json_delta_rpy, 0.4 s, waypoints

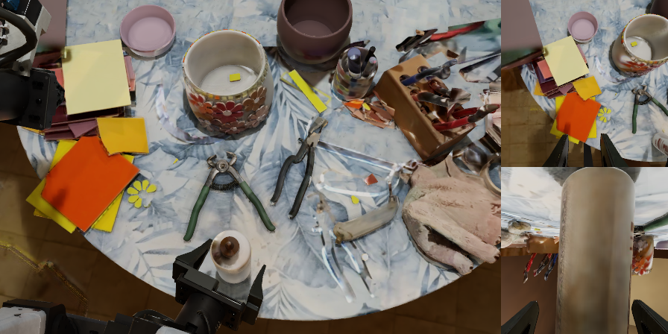R 169 -7 109, 88 -24 -42, 24 97 -5, 90. L 304 265 294, 50 -2 -87, -2 -100 1, 32. Camera 60 -55 870, 32 7 -94, 20 -98 0

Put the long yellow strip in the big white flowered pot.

{"right": {"position": {"x": -57.7, "y": 10.7, "z": 20.6}, "rotation": {"roll": 8.4, "pitch": 2.2, "yaw": -2.8}}, "left": {"position": {"x": 0.0, "y": 0.0, "z": 0.2}, "grip": 0.35}}
